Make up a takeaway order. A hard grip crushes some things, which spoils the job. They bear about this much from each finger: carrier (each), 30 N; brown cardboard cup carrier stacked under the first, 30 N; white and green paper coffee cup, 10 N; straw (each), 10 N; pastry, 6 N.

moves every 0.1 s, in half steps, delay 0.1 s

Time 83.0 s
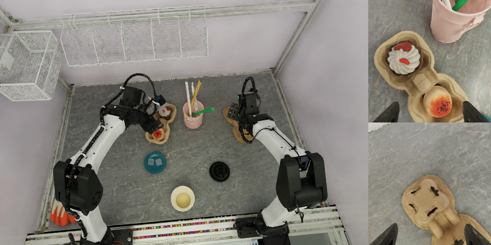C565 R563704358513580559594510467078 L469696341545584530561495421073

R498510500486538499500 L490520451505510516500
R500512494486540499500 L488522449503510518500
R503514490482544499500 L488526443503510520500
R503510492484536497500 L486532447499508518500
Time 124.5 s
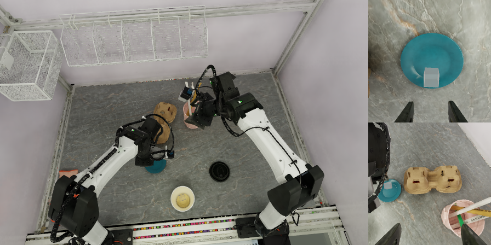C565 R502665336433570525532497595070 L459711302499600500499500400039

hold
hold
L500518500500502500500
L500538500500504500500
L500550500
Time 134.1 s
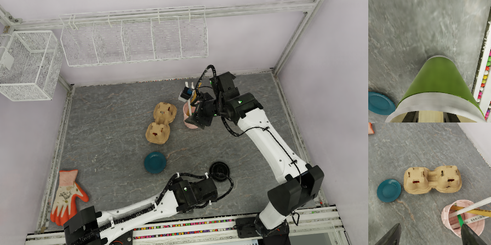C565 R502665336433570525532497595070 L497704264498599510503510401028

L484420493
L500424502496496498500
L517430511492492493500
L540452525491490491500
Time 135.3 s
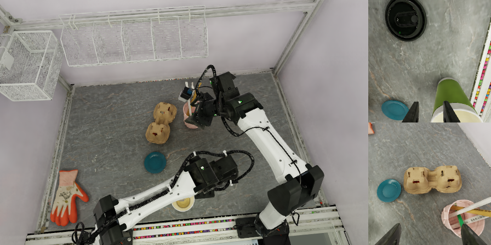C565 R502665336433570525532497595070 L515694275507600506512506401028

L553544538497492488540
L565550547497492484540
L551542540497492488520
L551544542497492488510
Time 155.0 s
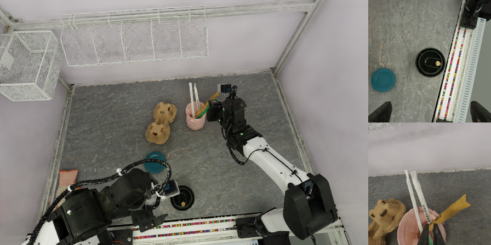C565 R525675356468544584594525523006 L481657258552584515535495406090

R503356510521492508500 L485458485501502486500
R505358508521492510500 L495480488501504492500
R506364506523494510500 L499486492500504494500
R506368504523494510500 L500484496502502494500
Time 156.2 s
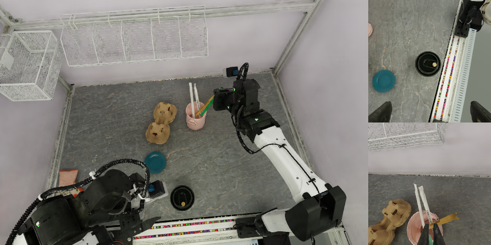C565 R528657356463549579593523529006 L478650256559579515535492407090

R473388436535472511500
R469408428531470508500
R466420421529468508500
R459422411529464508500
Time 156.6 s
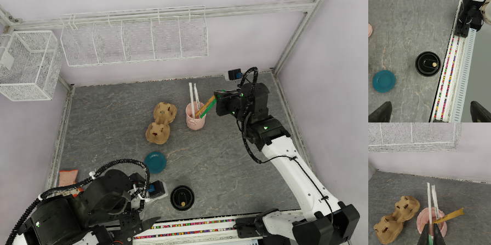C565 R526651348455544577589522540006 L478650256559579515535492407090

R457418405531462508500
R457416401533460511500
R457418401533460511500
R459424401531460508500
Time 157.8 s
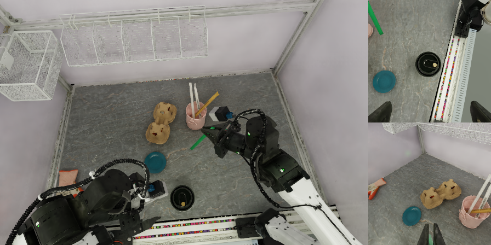C565 R513645310424538553561512578006 L478650256559579516535493407090

R469446403525462510500
R478442424523470512500
R478442424525470512500
R478448418523468512500
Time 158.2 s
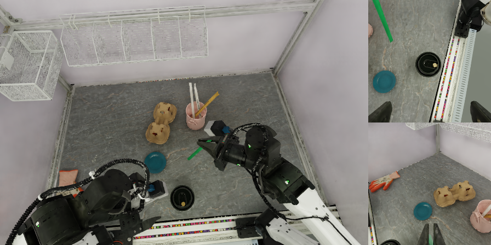C565 R509644299418537543549508586006 L478650256559579516535493407090

R473448404523462512500
R474446396523460514500
R476446396523460514500
R479448408521464514500
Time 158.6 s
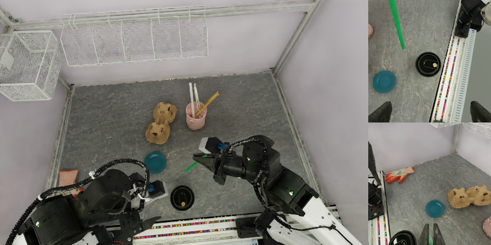C565 R505643286412537530534504594006 L478650256559579516535493407090

R482450414519468513500
R482450418519468513500
R484448423519470515500
R487444433519474517500
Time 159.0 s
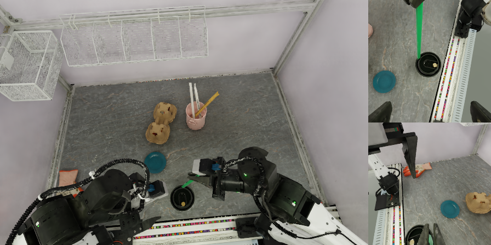C565 R501644272409539515517501599006 L478650256559579516535493407090

R490440445519478519500
R492438451518482521500
R493438457516484523500
R495438460516484523500
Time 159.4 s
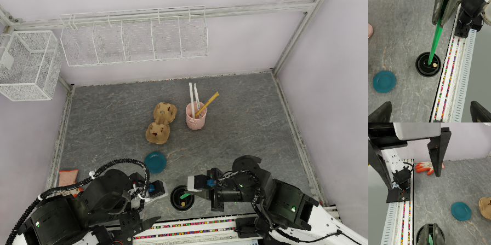C565 R499645263409541505505499600006 L478650256559579516535493407090

R495440464516486523500
R493446461516486523500
R492454467516486523500
R494462475514490523500
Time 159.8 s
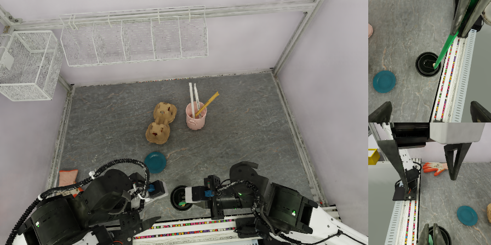C565 R497644258409541498497497600006 L478650256559579516535493407090

R495460488512494523500
R494458494512496525500
R494452498512496527500
R494456498512498527500
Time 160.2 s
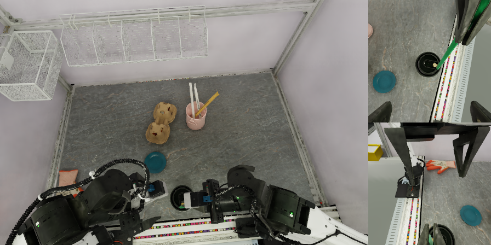C565 R497647256409542496494496600006 L478650256559579516535493407090

R494462498510498525500
R492468497510498523500
R492474499508498521500
R494472498509498519500
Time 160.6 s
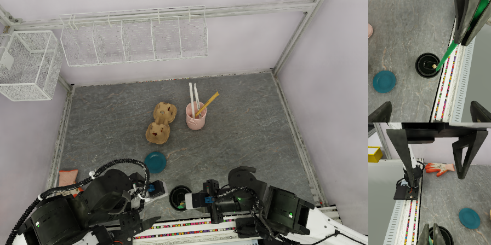C565 R497647256408539497494494600006 L478650256559579516535493407090

R496472498507498517500
R498472498507498517500
R498472498507498517500
R498472498507498515500
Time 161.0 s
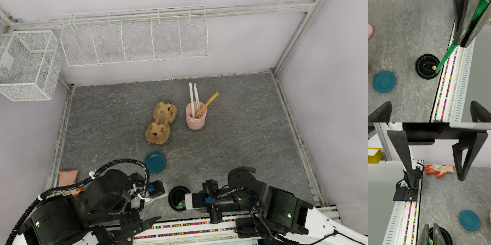C565 R496647256407537497494494600006 L478650256559579516535493407090

R498472498507498515500
R498474498507498515500
R498474498505500512500
R498472500505500512500
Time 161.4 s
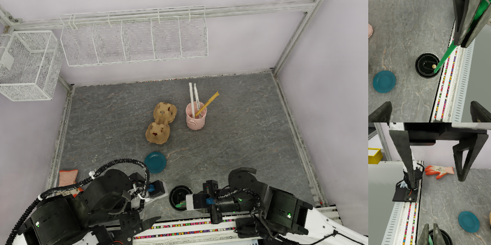C565 R497647256407536497494493600006 L478650256559579516535493407090

R496472500503500510500
R498478500501500508500
R498486498
R500490498
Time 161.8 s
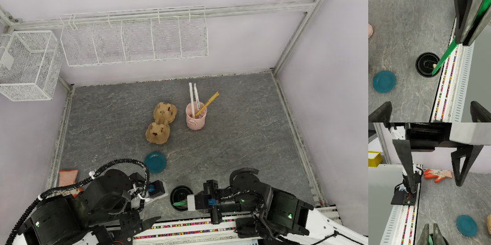C565 R496645256405532497494491599006 L478650256559579516535493407090

R500492498
R500496498
R500496500
R500496500
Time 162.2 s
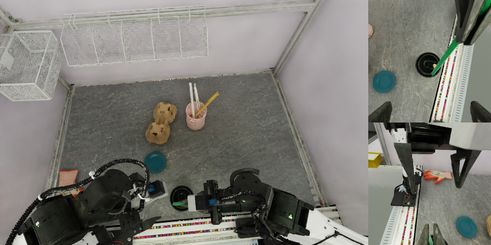C565 R496644256405532497494490599006 L478650256559579516535493407090

R500496500
R500496500
R500496500
hold
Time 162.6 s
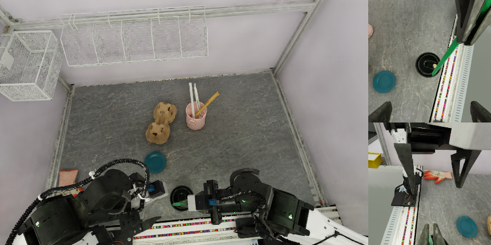C565 R496644256405531497494491599006 L478650256559579516535493407090

hold
hold
hold
hold
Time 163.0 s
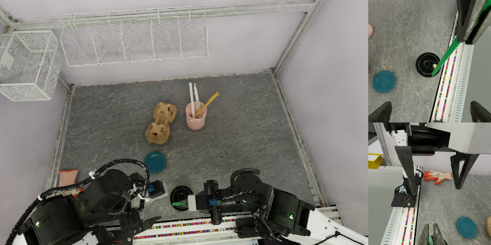C565 R496644256405531497494491599006 L478650256559579516535493407090

R500502500500498494500
R500500498503496488500
R502502498503496482500
R504508496504494478500
R506516494504494476500
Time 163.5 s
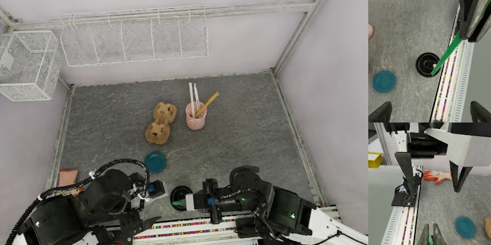C565 R496641256406534497493490599006 L478650256559579516535493407090

R507522492504494474500
R507524492504494474500
R508522497504496476500
R508522499503498482500
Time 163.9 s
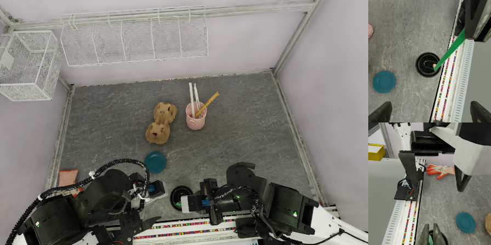C565 R495640255410543494489490599006 L478650256559579516535493407090

R508522499503500486500
R506522498503500490500
R504518500503500492500
R504514502502500494500
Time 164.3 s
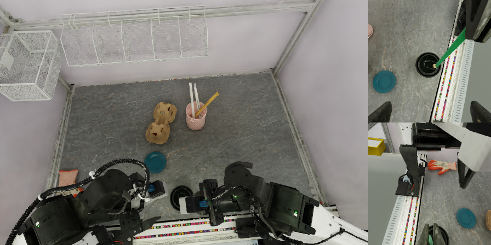C565 R496641255411546494488490599006 L478650256559579516535493407090

R502512502
R502508502
R500506502
hold
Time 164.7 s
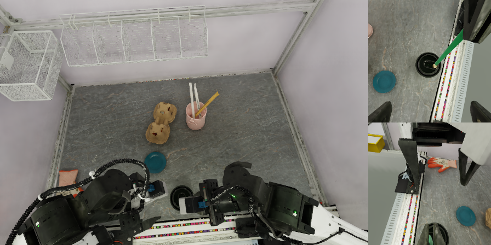C565 R496643255412548494488489599006 L478650256559579516535493407090

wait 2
R496506502498500498500
R494510502
R492514501496500496500
R492514501496500494500
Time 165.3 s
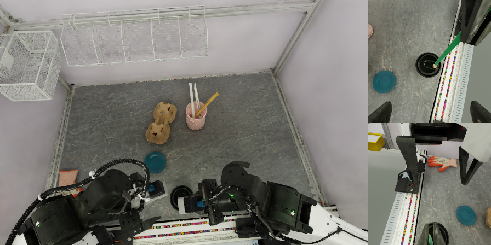C565 R496644255413549494487490599006 L478650256559579516535493407090

R490516503496500494500
R490516503496500494500
R492512501
R492510501498500496500
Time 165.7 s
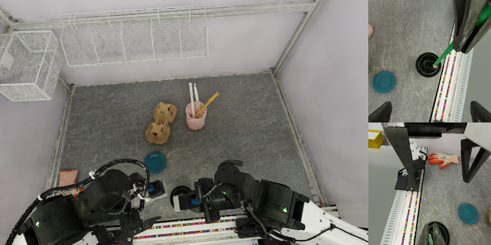C565 R494646256415552493487491599006 L478650256559579516535493407090

R492512501
R490514501496500496500
R492514501496500496500
R490514501496500496500
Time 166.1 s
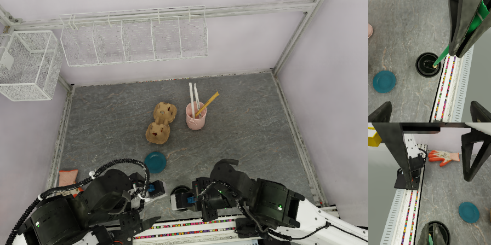C565 R493648256416554493487493599006 L478650256559579516535493407090

R490514501496500496500
R490514501496500496500
R492514501496500496500
R492514501496500496500
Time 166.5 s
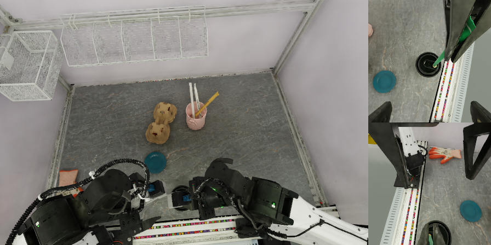C565 R492651257418556492487494599006 L478650256559579516535493407090

R492512501
R500500500500500500500
R500500500 L504496498
L504496498
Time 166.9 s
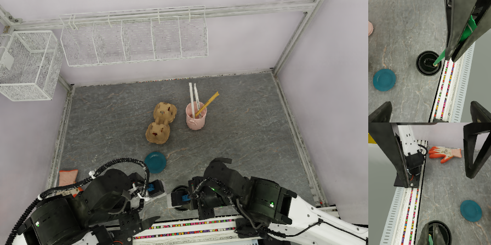C565 R492651257418557492487494599006 L478650256558580516536492407090

L504496500
R504492498502500502500 L504496500
R510484495502500506500 L504496502
R515476493503500508500 L504496502
R519470491505500510500 L500500500
R519468491505500510500 L498502498
R519470491505500510500 L496504496
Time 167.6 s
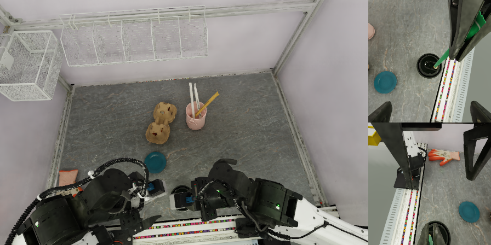C565 R493648256416554493487492599006 L479649257560579517536493407090

R513478493503500508500 L496504496
R508484495 L496504498
R504492494 L496504498
R502494496 L496504498
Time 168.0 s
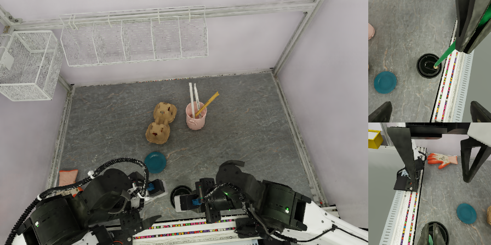C565 R495646256414551494488490599006 L479649257560579517536493407090

R502494496 L498504498
R502494496 L498504498
R502494496 L496504498
R502496496 L498504498
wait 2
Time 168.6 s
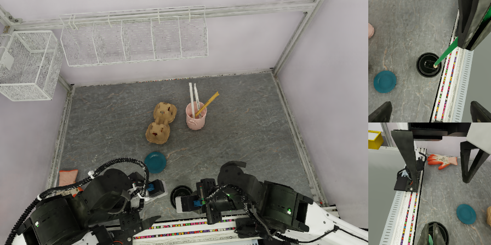C565 R495645255414550494488490599006 L478650257559579516536493407090

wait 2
R496506500498500498500
R492510499
R490512499496500496500
R488516503496500494500
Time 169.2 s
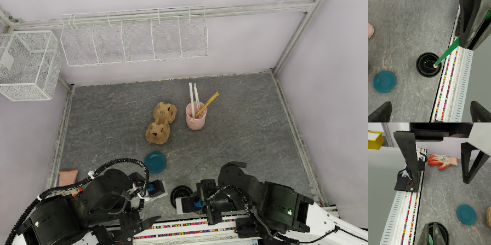C565 R495645255414550494487489599006 L478650257559579516535493407090

R487520507496502494500
R487518507496502494500
R490516505496502494500
R488518505496502494500
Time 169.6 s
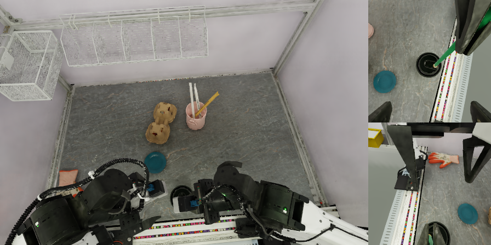C565 R494647255415552494487491599006 L478650257559579516535493407090

R488518505496502494500
R488518505496500494500
R489518507494502494500
R490518505494500494500
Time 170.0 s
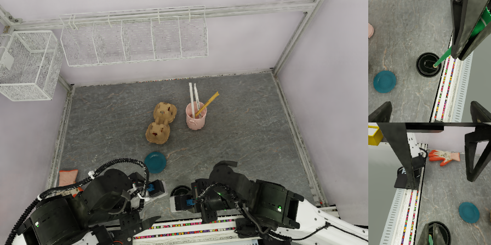C565 R493649256416555493487492599006 L478650257559579516535493407090

R490516505496500494500
R490516505496500496500
R490516505496500496500
R490516505496500496500
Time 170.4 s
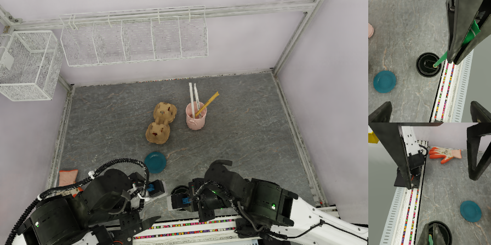C565 R492651256418556493486493599006 L478650257559579516535493407090

R492514505496500496500
R494512506
R496508504
R496508504
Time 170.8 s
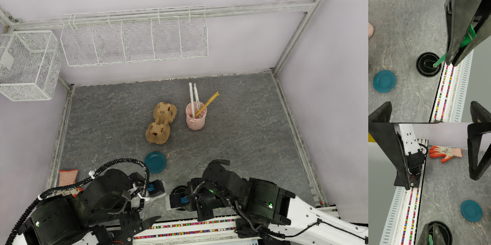C565 R491652256418557492486494599006 L478650257559579516536493407090

R496508504
R496508504
R496508502
R496504500
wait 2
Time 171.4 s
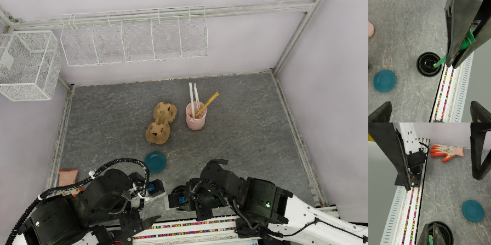C565 R490653256419558491485495599006 L478650257559579517536493407090

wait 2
R500504502
R500508502
R500512502
R500516504
R502516504
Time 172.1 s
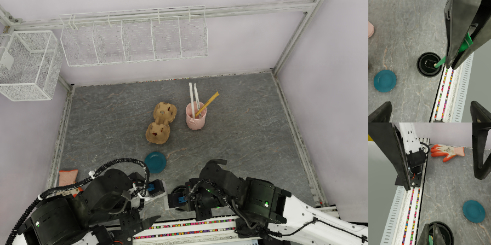C565 R490654256419558491485495599006 L478650257559579517536493407090

R504516504
R504512504
R506512504
R506512502
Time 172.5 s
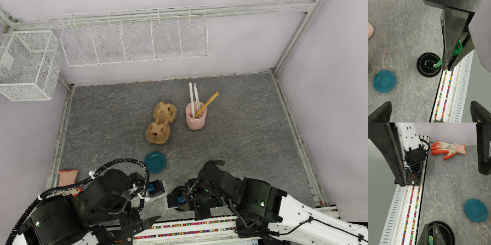C565 R490657256420559490485496599006 L478650257559579516535493407090

R506512502
R508510503
R506506502500500504500
R508504503
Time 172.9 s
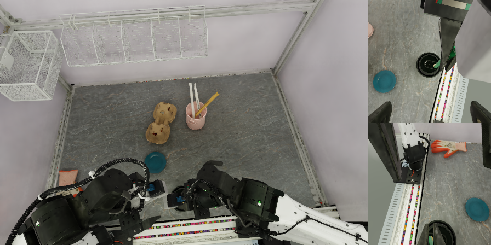C565 R490660257420559490485496599006 L478650257559579516535493407090

R508508501
R506508496
R506506494
R506506496500496506500
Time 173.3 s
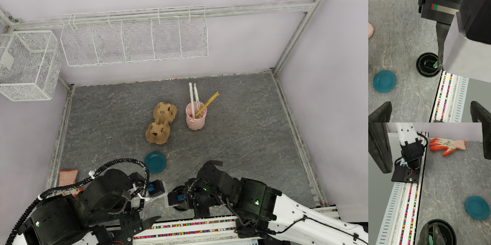C565 R490662258420559491487497599006 L478650257559579516535493407090

R506506496500496506500
R506504496500496506500
R506504494500496506500
R506506494500496506500
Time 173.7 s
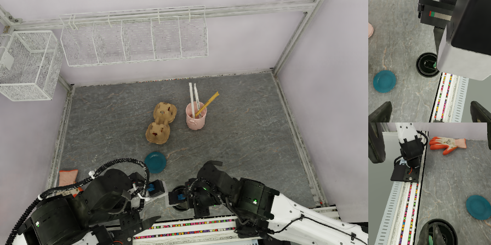C565 R490665258420559491487497599006 L478650257559579516535493407090

R506506494500496504500
R504506494502496504500
R504506494502496504500
R504508494502496504500
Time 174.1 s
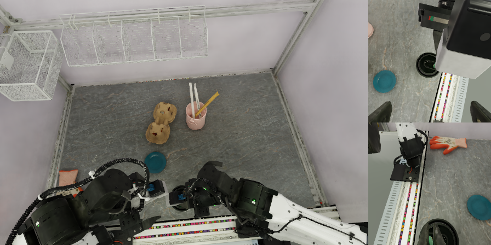C565 R490667258419559491486497599006 L478650257559579516535493407090

R506508494502496504500
R506506494502496504500
R506504494502496504500
R506506494502496504500
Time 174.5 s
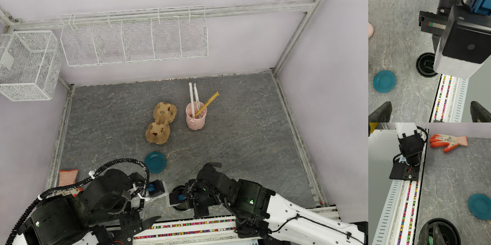C565 R490669258420559490486498599006 L478650257559579516535493407090

R504508494502496504500
R506508494502496504500
R504508494502494504500
R504506494502494506500
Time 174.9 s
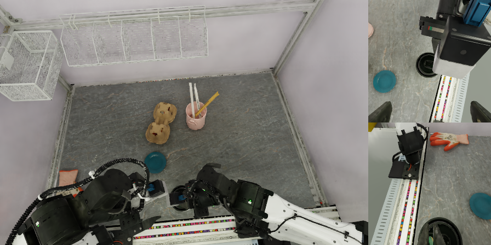C565 R490672258420559490486498599006 L478650257559579516535493407090

R504506494502494506500
R506508494502496504500
R504508494502496504500
R504504494502496504500
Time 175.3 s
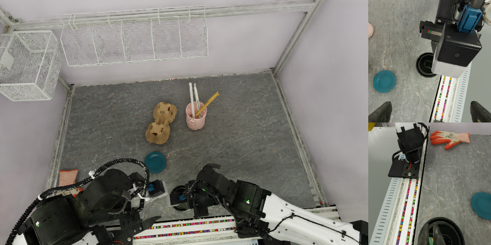C565 R490674258420559490486498599006 L478650257559579516535493407090

R504506494502494504500
R504508496502494504500
R504508494502494504500
R504510494502494504500
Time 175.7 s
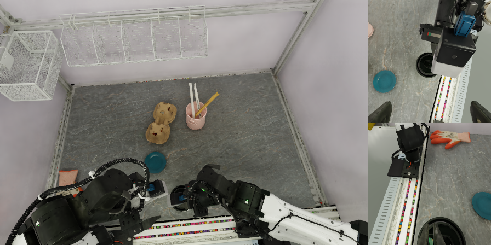C565 R490676258419558490486498599006 L478650257559579516535493407090

R504510494502494504500
R504506494502496502500
R504500496
R504496496504496502500
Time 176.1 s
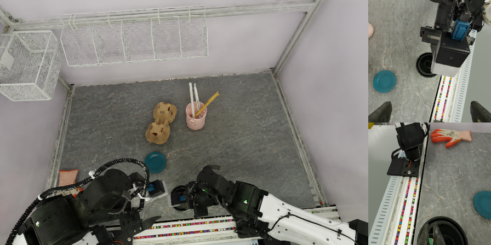C565 R490678258419558489486499599006 L478650257559579516535493407090

R504496496504496502500
R504498496
R504496496
R504498496
R504498496
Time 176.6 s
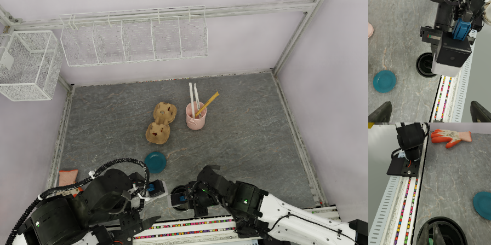C565 R490678258419558489485497599006 L478650257559579516535493407090

R504500496
hold
hold
hold
